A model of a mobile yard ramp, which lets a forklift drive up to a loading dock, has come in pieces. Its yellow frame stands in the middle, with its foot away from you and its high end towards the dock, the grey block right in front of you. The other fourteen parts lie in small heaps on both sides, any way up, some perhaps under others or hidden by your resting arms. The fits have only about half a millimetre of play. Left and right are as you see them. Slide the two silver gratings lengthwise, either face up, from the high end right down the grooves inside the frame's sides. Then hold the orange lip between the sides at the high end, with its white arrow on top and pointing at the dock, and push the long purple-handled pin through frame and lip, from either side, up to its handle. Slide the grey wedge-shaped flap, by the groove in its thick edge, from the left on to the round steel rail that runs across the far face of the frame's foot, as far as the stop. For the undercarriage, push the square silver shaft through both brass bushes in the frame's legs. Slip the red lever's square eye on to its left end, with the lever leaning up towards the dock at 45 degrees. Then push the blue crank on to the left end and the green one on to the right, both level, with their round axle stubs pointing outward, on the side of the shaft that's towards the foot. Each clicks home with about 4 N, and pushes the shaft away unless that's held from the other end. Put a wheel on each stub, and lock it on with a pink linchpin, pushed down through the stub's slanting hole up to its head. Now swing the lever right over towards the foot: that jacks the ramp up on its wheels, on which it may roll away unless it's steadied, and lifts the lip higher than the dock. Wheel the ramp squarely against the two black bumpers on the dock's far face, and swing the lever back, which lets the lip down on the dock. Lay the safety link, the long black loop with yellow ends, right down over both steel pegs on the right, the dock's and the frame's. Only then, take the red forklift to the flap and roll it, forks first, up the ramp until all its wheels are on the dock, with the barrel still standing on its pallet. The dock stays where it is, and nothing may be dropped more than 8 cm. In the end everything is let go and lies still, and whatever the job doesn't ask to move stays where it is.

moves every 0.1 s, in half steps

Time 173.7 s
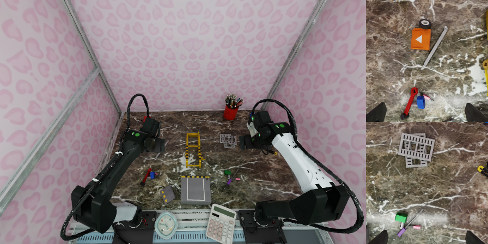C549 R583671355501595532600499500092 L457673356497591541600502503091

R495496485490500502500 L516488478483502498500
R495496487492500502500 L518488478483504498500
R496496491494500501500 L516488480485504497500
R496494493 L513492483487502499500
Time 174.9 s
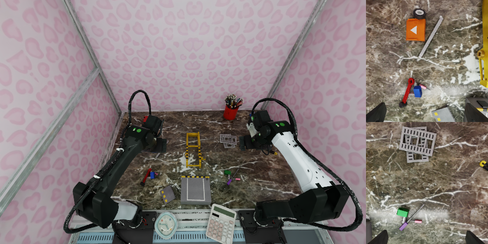C549 R582671353501596529600499500092 L460671353499594534600501501091

hold
hold
hold
hold
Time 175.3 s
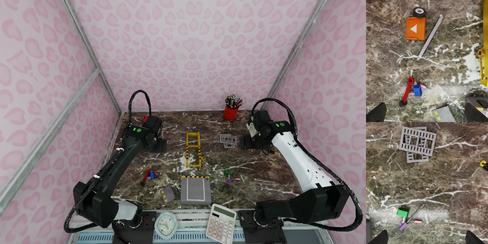C549 R582671353501596529600499500092 L460671352499594533600501501091

R495512515498502500481 L498510517502498502464
R490522531496504501481 L495522532505494505464
R484540550494506501489 L491538551508492508480
R479550564496508501500 L486548567513490512500
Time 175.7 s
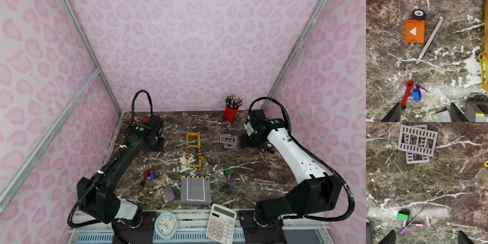C549 R581675358501597524600499498073 L461674356498594533600502502056

R480540558498508502500 L483546561513490512500
R479538562500508502500 L481552563513488514500
R478538568500510502500 L476552571516486515500
R477544575498510502500 L473558575516486517500
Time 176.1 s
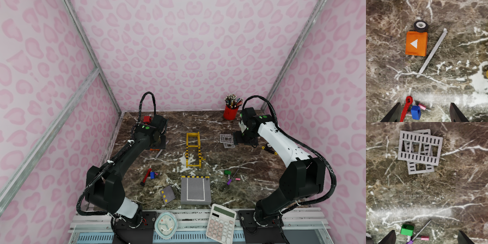C549 R577683367501598521600500495073 L461681365492593537600507505056

R477552575496510501500 L472562578516486517500
R478554570496510501500 L472560580518486517500
R476550569496510501500 L472556580520486518500
R476550569496512501500 L470556580520484518500
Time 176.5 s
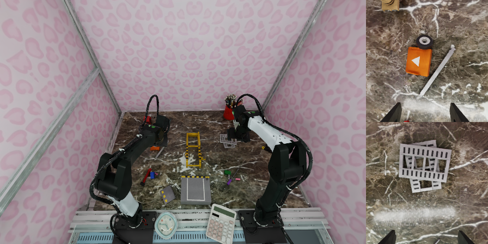C549 R574692379501599516600500490073 L460691376485590541599513509056

R476552571496512501500 L470556578518484519500
R478552566494512501500 L468556577518484519500
R487536542496508501500 L472534557518486515500
R487532534494506501500 L473522557519488512500
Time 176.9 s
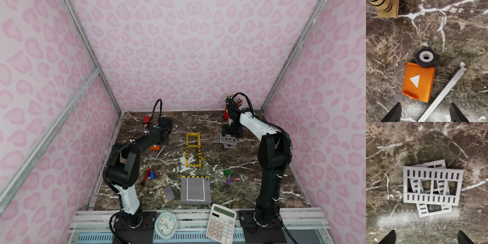C549 R571700389502599514599500486073 L458701384477587543597519514056

R488528527494506501500 L475512555519488510500
R486530532494506501500 L475516555517488511500
R488536521492506500500 L476516548515488511500
R492530508489504498500 L476508542515490511500
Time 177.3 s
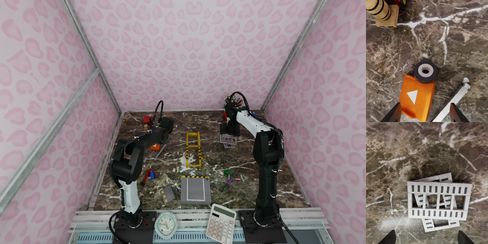C549 R569704395501599514599501483073 L457705389473585545596521517056

R493522506491504498500 L477500538514490509500
R495518503492502500500 L479498535514490507500
R496518501492502500500 L478500531512490508500
R496520501492502500500 L478502529512490508500
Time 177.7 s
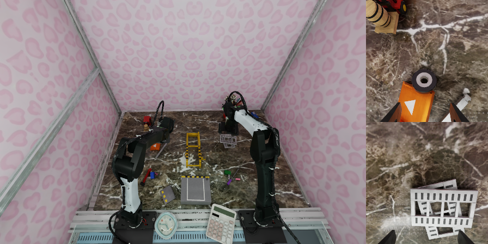C549 R568705398501599513598501482073 L457706392472584547596522519056

R496522501491502498500 L477504527510492508500
R496522501491502498500 L477504527510492508500
R497518497491502498500 L476500524510492508500
R500514490491500498500 L478496519510492508500
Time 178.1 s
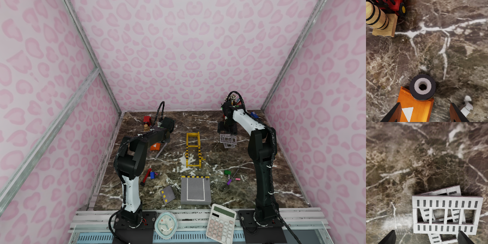C549 R567707400501599512598501481073 L457708394470583548595523520056

R501510485493500497500 L477492515508492507500
R501508485494500499500 L479492515508494507500
R499508488494500499500 L478494513508494507500
R501508487494500499500 L478496511508494507500
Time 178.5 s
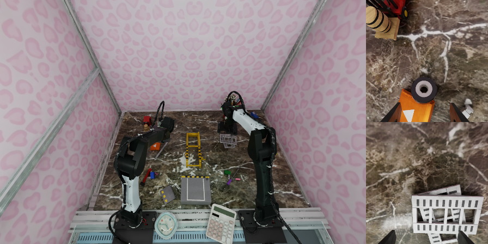C549 R567707400501599511598501481073 L456707395469582549595523521056

R501508487 L481498508505494505500
R500508492 L489500505
R501508494 L494504499
R499506494 L498504498
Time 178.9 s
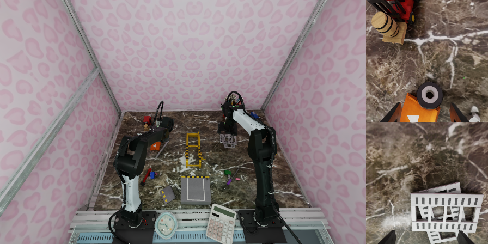C549 R567708399501600510598501481073 L454707396466580550594525524056

R499506496
R499504496
R500504498 L501502496
R502504498 L501502496
L499502496
L499502496
L501502496
L499502496
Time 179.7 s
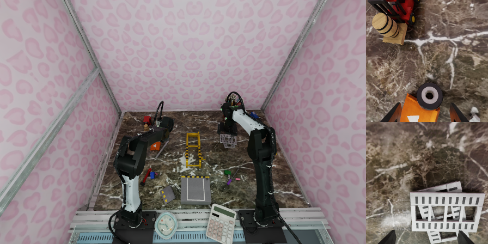C549 R567708399501600509598500481073 L454707397466580550594525524056

L499502496
L499502496
L499502496
hold
hold
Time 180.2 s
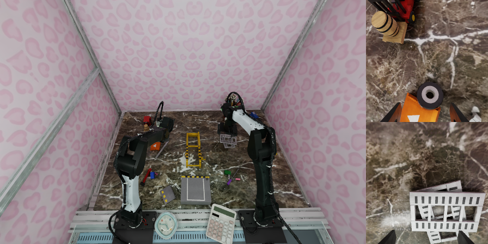C549 R567708398501600508598500481073 L454707396466580550594525524056

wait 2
R505508503502502500507 L504502499500492502500
R509516504500502498507 L506506499503482505500
R509526504 L504510499506468509500
R510530508 L501510504509458512500
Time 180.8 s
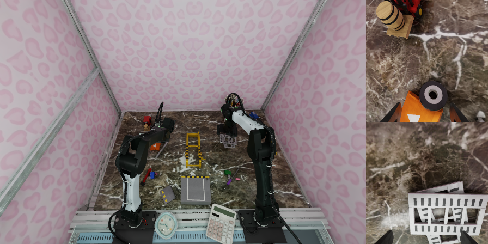C549 R567711398502600508598500481079 L453709396460579546591526533056

R508536507 L501508506509460512500
R508536507 L495508505509466512500
R506526509 L492502502506476511500
R506518511 L490504502504486509500
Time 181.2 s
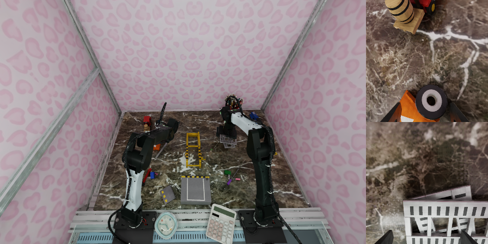C549 R567716398502600507598500481079 L453712396450576542583528547056

R506512511 L493504506504492507500
R508512507 L496506509503496505500
R507512505 L494510511
R509510504 L495512513
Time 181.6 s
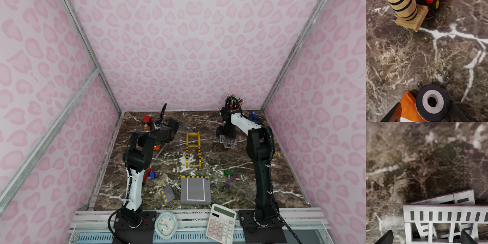C549 R567717399501600508598500481079 L452714396449576541582529549056

R509506504 L497512513
R509504504 L497512513
R509504502 L496508511
R509504502 L495506507
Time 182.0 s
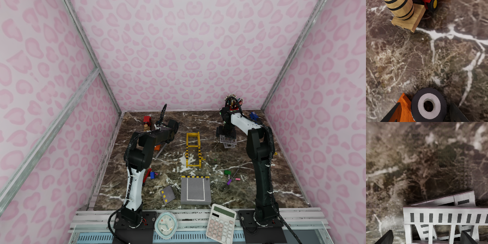C549 R567717399501600508598500480079 L452715397449575541582528550056

R507504503 L495504505
R506504501 L497502505
R504502501 L497502505
L497504503
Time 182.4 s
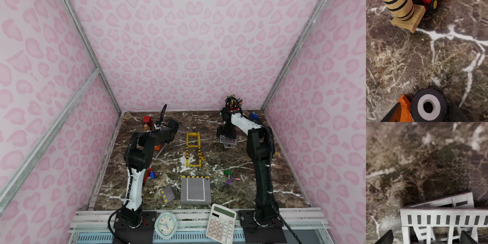C549 R568718399502600508598500480080 L452715397449575542582528550056

L497502505
L499500504
hold
hold
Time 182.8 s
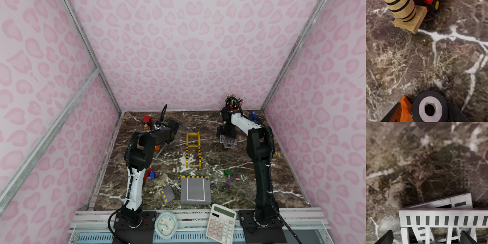C549 R568718399502600508598500480080 L452715397447574542581530550056

hold
hold
hold
hold
hold
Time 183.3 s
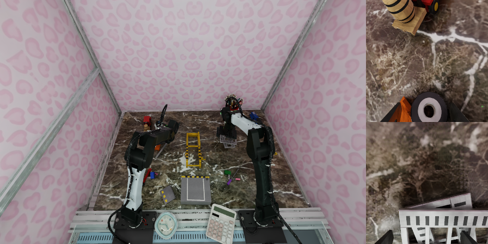C549 R568718399502600508598500480080 L452715398447574542581530550056

R500500500500500500465 L502498500
R500500500500500500465 L500498498
R498500498500500502480
R498500498500500502488
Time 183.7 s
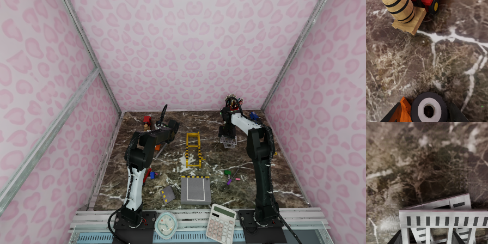C549 R568718399503600508598499480057 L452715398447574542581530550056

R498500498500500502488
R498500498500500502488
R498494498 L500498498500500498471
R498488498 L500498498500500498471
R498478498 L500498498500500498484
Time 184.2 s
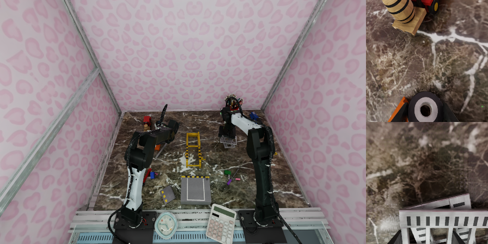C549 R568718399503600508598499480057 L452715398447574542581530550040

R498468498 L502498498500500498488
R498458498 L502498498500500498488
R498448500 L502498498500500498488
R497448503 L502492498
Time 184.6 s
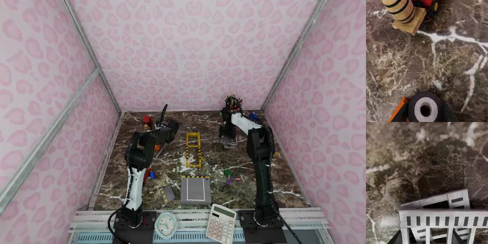C549 R569717398503600506598498480057 L452715398447574542581530550040

R495452507 L502486498
R494458510507500503490 L502478498
R494460511507500503490 L502472498
R494460511507500503490 L502468500
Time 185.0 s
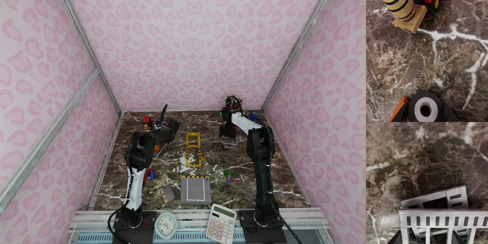C549 R569716397503600505598498480057 L452715397447575540581532549040

R495460513507500503490 L501462504
R494464511507500503490 L501456506
R495474507 L502452510508500498490
R498482500 L502452510508500498490
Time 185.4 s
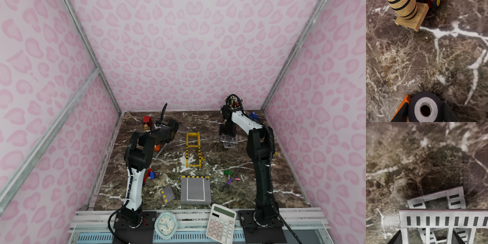C549 R568714399502600507598499480057 L451714396447576539582532548040

R498484502 L503456512510500498490
R499484504 L503462512510498500490
R499486504 L501466512508498500490
R499490504 L501468512508500500490
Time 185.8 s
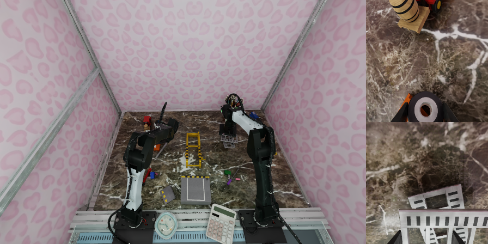C549 R568712399502600507598499480057 L452712396447576539582532548040

R499496504 L501468512510500500490
L501472512510500500490
R500504500 L501472512508498500490
R500506498 L500480510506498501490
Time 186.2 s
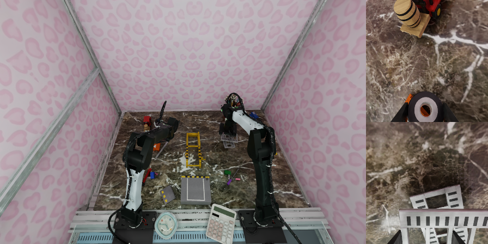C549 R568711399502600509598500480057 L452710397448575541582530549040

R502506498 L500488508
R502506498 L498496500
R502506498 L498498498
R500506498 L496498499
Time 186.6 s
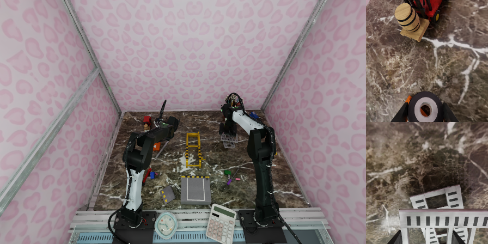C549 R568711399502600509598500480057 L452709398448575541582530549040

R500506498
R500506498
R502506498
R502506498
